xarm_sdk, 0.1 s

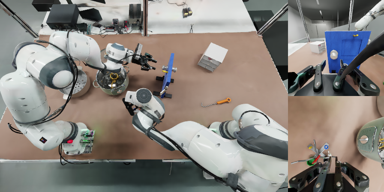R 205 76 111, 21 15 -97, 81 53 26, 15. L 462 -56 205, -20 -94 -28, -98 21 0, 56. Camera -51 22 935, 35 1 -94, 0 -100 -1
right.set_servo_cartesian([204.7, 76.5, 111.0, 165.1, -0.7, 123.4])
right.set_gripper_position(144)
left.set_servo_cartesian([462.5, -56.5, 205.0, 179.8, -73.9, -101.8])
left.set_gripper_position(551)

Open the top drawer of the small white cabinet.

right.set_servo_cartesian([214.0, 81.7, 165.3, 166.7, 0.0, 122.8])
right.set_gripper_position(147)
left.set_gripper_position(556)
